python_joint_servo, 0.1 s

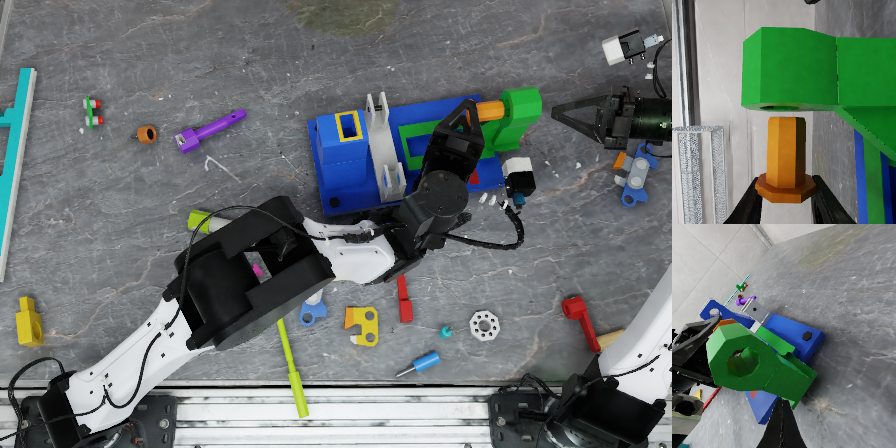R joints -25 137 99 -79 -70 -76, 416 -326 84, 25 92 -31, 65 -40 -65, 0. L joints -60 145 87 55 -39 89, 401 -183 102, 93 -36 -2, -3 0 -100, 36. Camera 3 6 815, 32 -1 -95, -1 -100 1
right.servo_j([-0.433, 2.394, 1.736, -1.381, -1.218, -1.324])
right.gripper.move(0.000)
left.servo_j([-1.056, 2.524, 1.513, 0.968, -0.685, 1.553])
left.gripper.move(0.036)

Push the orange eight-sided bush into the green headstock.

left.servo_j([-1.053, 2.526, 1.516, 0.991, -0.691, 1.548])
left.gripper.move(0.030)
